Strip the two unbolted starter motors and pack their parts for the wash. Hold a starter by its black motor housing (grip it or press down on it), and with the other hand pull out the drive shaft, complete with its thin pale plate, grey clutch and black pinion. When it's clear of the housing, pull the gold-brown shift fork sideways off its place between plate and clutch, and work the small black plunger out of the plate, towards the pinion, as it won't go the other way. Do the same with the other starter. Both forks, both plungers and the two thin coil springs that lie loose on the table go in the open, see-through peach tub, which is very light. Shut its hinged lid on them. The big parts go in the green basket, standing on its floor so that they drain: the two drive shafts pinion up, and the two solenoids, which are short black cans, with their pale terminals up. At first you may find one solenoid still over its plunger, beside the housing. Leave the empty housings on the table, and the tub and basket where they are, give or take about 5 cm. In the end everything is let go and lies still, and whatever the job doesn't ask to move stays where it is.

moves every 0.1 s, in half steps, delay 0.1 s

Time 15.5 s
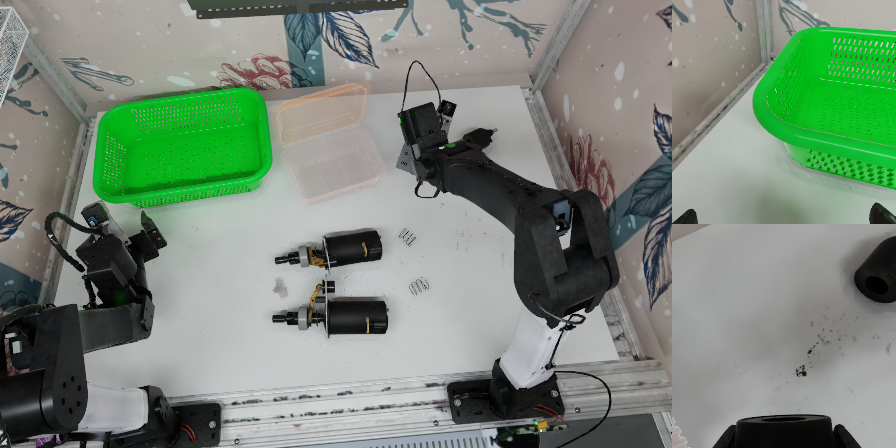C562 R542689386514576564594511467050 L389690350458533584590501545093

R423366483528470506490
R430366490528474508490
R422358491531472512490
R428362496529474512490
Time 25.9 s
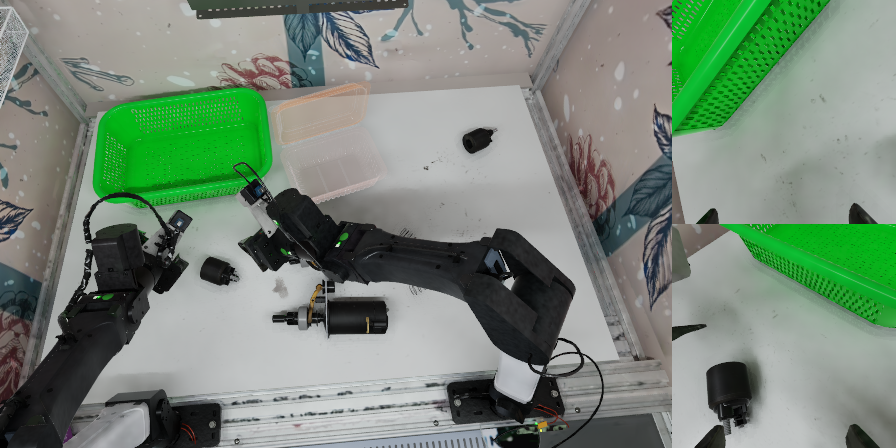C562 R459681341430559541560517578066 L411693338486571569573554459071

R626526511486514461500 L525478489483524519500
R606526506488512465500 L520478493487518515500
R608524506486512465500 L519482491485518515500
R612526503484512463500 L517484487483520517500
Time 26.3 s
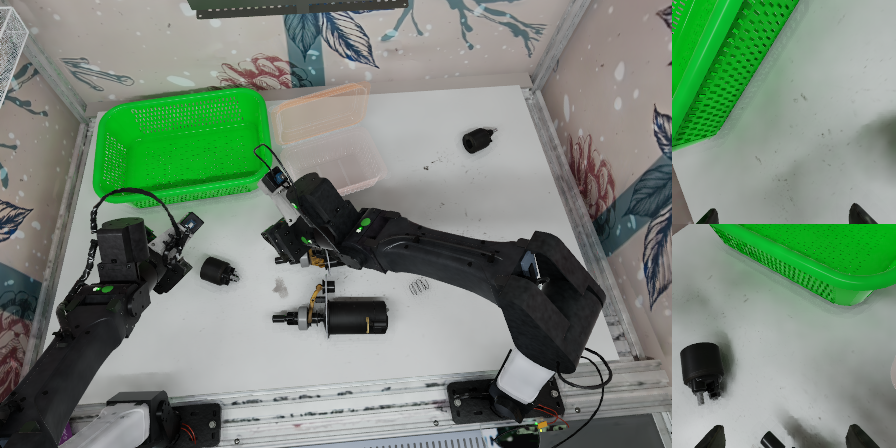C562 R470679343437566542565515575066 L413692337488575565565555449071

R624518505484512461500 L521480489481522519500
R602512502488510467500 L519484491485518515500
R604506504488510469500 L517488489483518515500
R606504504488510467500 L517490485479520517500
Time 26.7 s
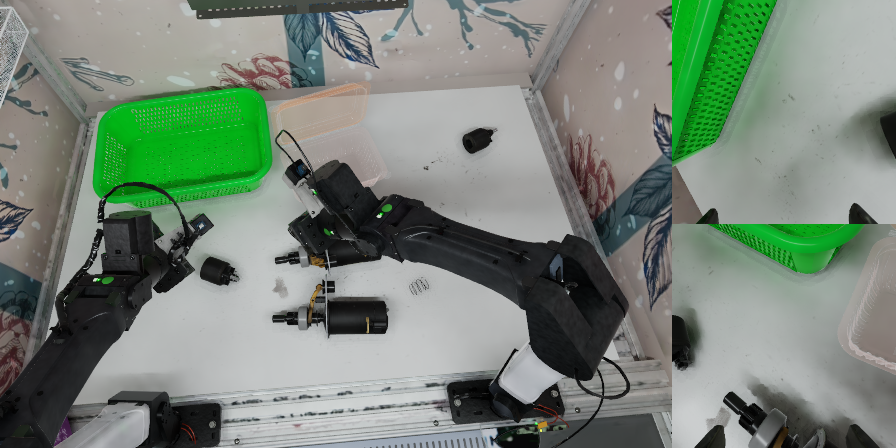C562 R483679345448575541570511570066 L416690335488579560555556438071

R616498507486512465500 L521486485479522519500
R598496504490510471500 L517486489483518515500
R600496502488510469500 L515490485483518515500
R608500498486510467500 L515490485479520517500
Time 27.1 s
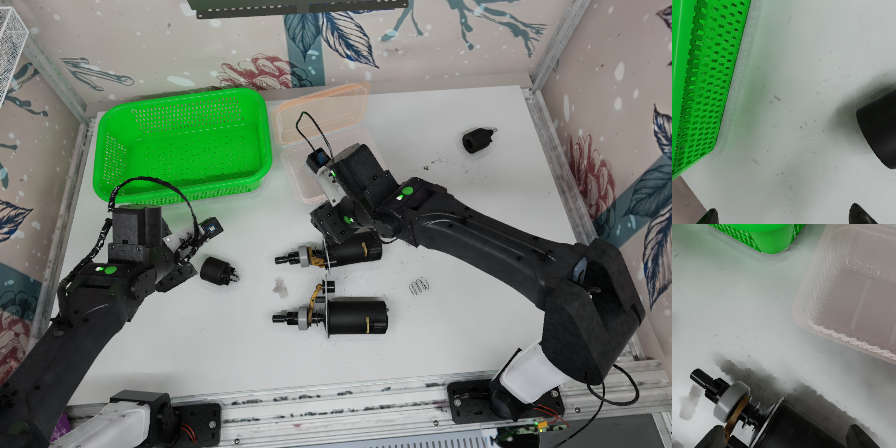C562 R493677348455580540574508567066 L419688335487582556546555430070

R620498501484510465500 L521486485479522519500
R602498498488510469500 L517486489483518515500
R604500496486508467500 L517488485481518517500
R608502496484508465500 L517490483477520521500
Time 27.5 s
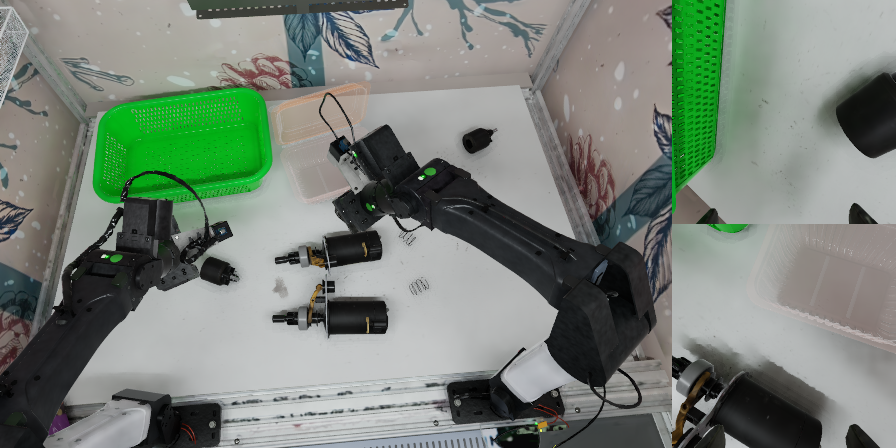C562 R506675351465585539577503563066 L421687333486586549534551421070

R609502494482508465500 L521488483477522521500
R615526493478504465500 L521494481475526523500
R613552485472498464500 L521500479473528524500
R595558478472496468500 L517502481475524521500
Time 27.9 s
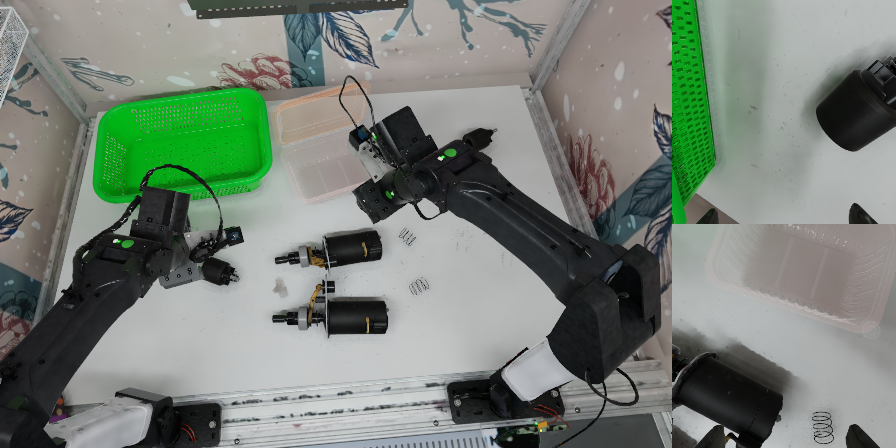C562 R517673354474589537579498561066 L426687332483589542519545413070

R584576469468492470500 L515502481477522521500
R576594460466488472500 L515502479479522521500
R577610454461486474500 L519504479477524523500
R577614448459486476500 L521508477473528524500
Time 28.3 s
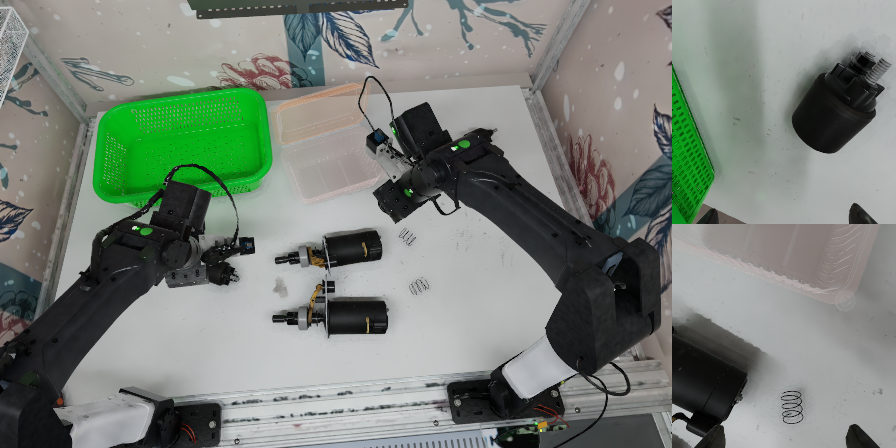C562 R526681354480594529577496564066 L429689331479591535505537407070

R573600452463488478500 L521508477472528526500
R557576455471488482500 L513504479477524523500
R540552460477492487500 L515504477475526525500
R528536466481494489500 L516504475472528526500
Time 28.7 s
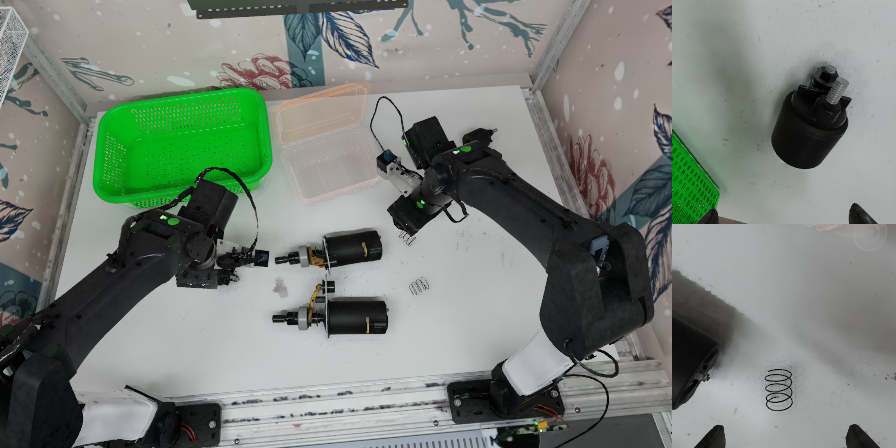C562 R533690352484597520573498568066 L433691330474592528490527404070

R526530467483498491500 L513502479477522523500
R526530467483498489500 L511504477477520523500
R528532468483500489500 L507500478477518521500
R528532466481500489500 L509500481477520521500
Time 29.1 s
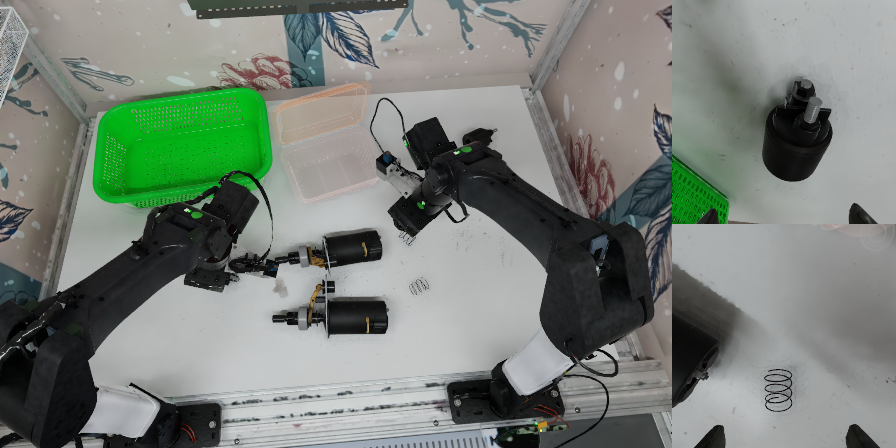C562 R533691352484597520572498569066 L436693329468592523477516404070

R526528467483500491500 L507498480479518517500
R520520473486500491500 L505498480481516517500
R513510481492500494500 L505498480481514517500
R507502490 L507498482481516517500
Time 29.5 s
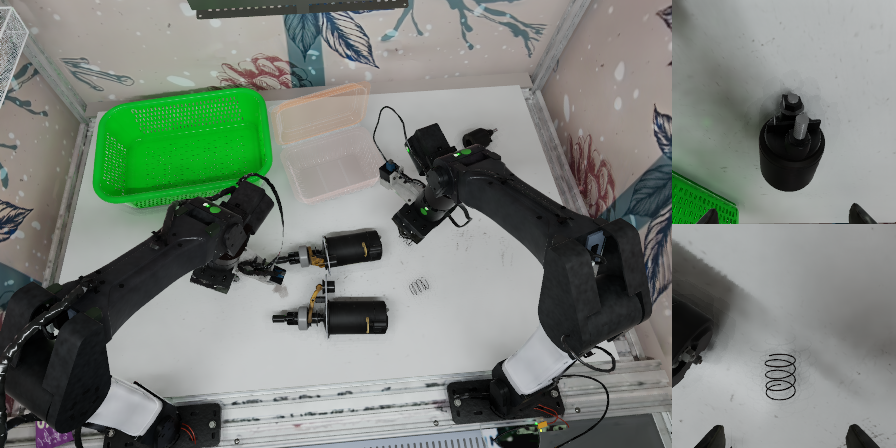C562 R535694348487598513572501569066 L439694328465592519469508405070

R504500496 L505498482483514515500
L499494484487510513500
L495490484489506509500
L493490486492504508500
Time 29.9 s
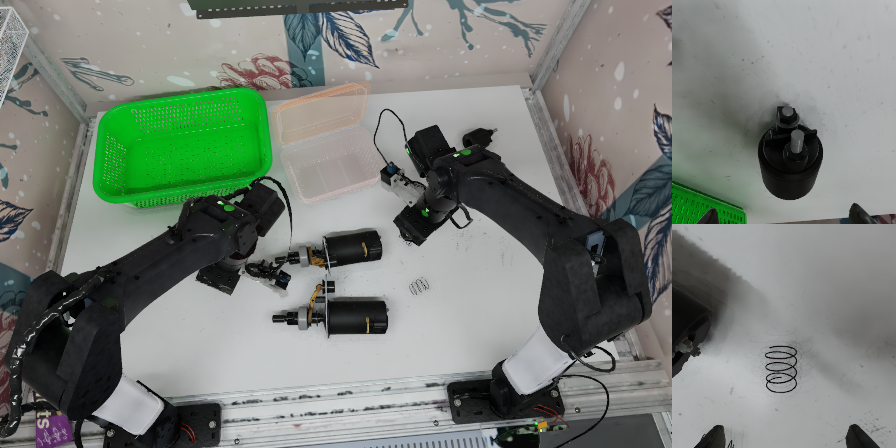C562 R536694347488599512572500569066 L440695328462591518465504406070

L493490486492504508500
L493490486492504508500
L493490486492504508500
L495492488492502506500
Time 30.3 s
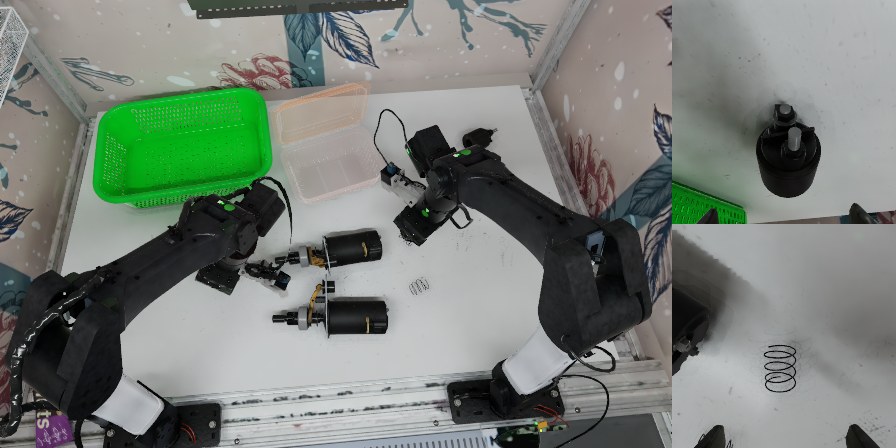C562 R536694347489599512572500569066 L440695327461591517464502407070

L495496490494502506500
L496498492
L498500494
hold
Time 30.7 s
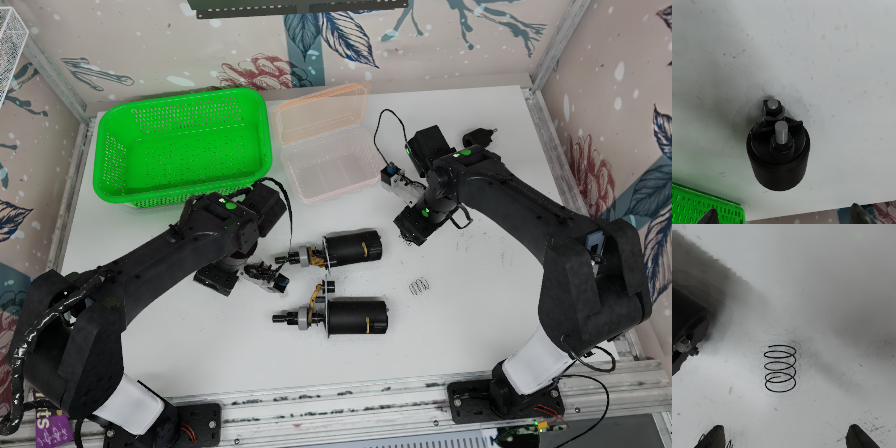C562 R536694347489599512572500569066 L439694326460590515463499407070

hold
hold
hold
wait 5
R493514510500500502484 L499518514
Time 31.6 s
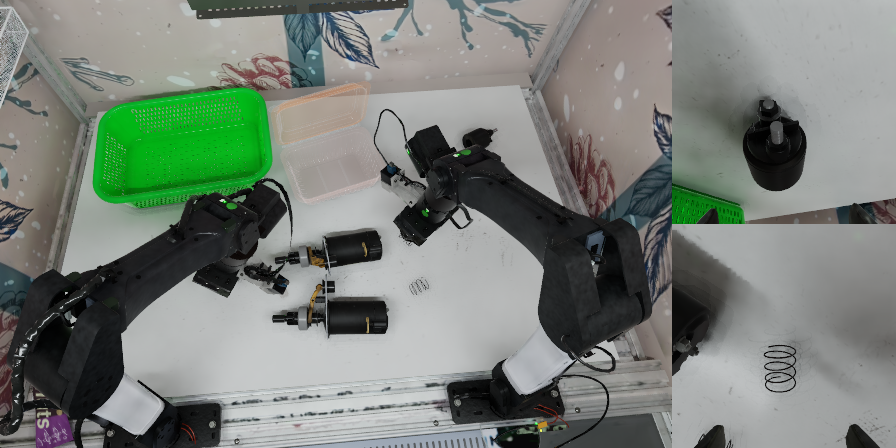C562 R536694347489599512572500569066 L439694326459590515463498407070

R487528515500500502484 L497536524502498498500
R483546515500500500491 L490552527
R483560511 L485556523
R486560507 L479552513
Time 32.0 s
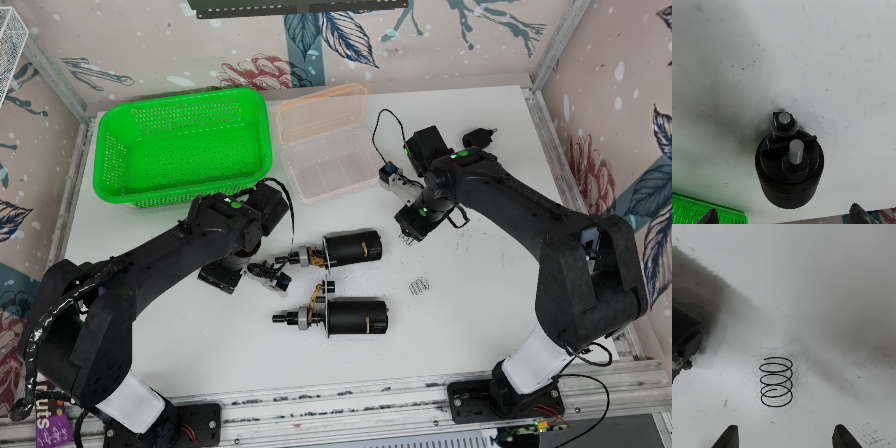C562 R535699349488598513573500569051 L439700329459590515464499407070

R488540507 L486536507
R488532507 L488530503
R492530506 L486526501
R492534502 L482528497
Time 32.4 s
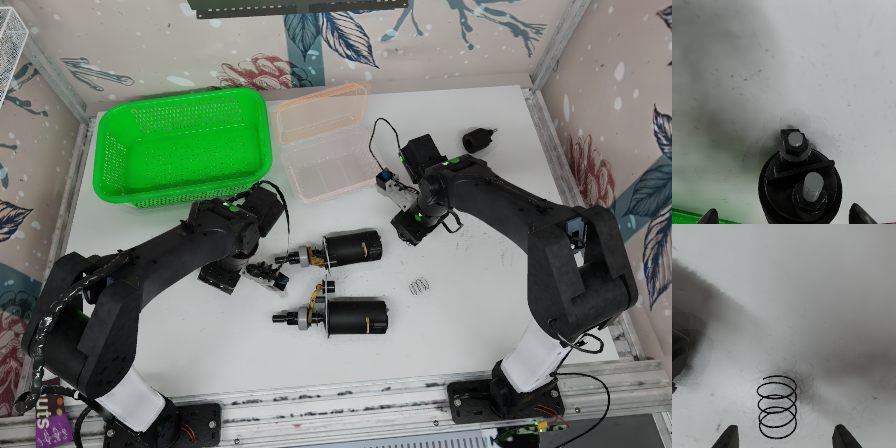C562 R534703350488598514573499568051 L438704330460590516463500407070

R494536498 L480528495
R494532500 L484524495
R494530498 L484522493
R494530498 L484520493
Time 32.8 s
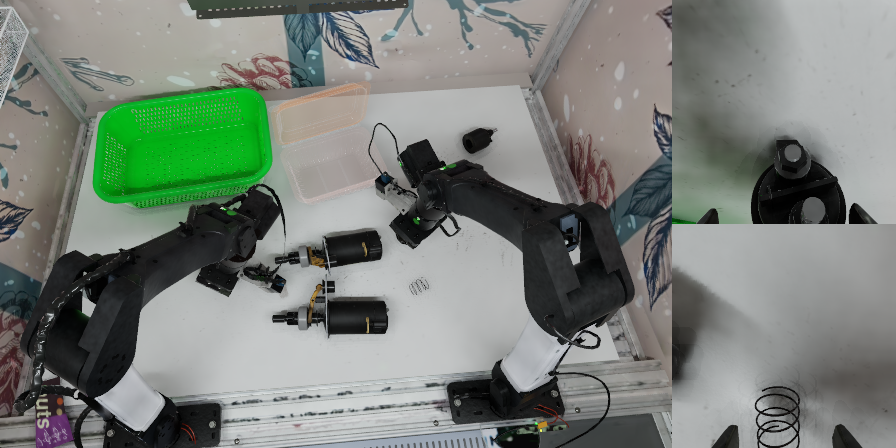C562 R534706350488598514573499568051 L436706330460590516463501407070

R494528496 L485518491
R496524496 L486514493
R496518498 L490512493
R496516498 L490510493
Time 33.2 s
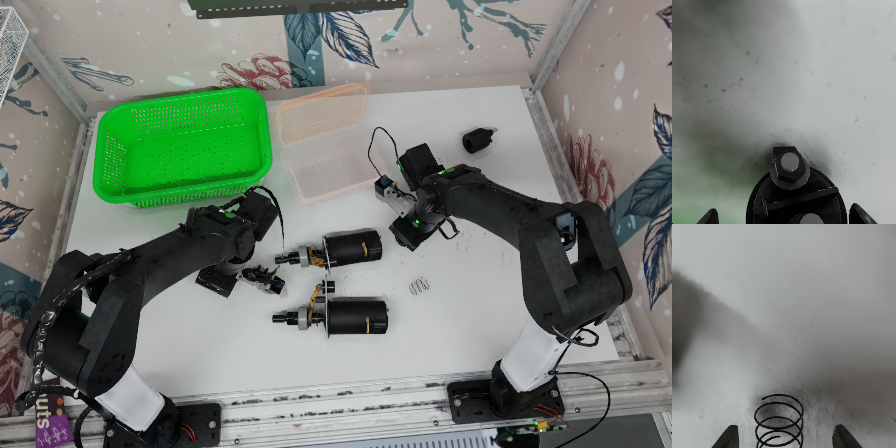C562 R534708350488598514573499568051 L436707330460590516463501407070

R496514498 L490510491
R496514498 L490510491
R496514496 L490508491
R496512496 L494504496
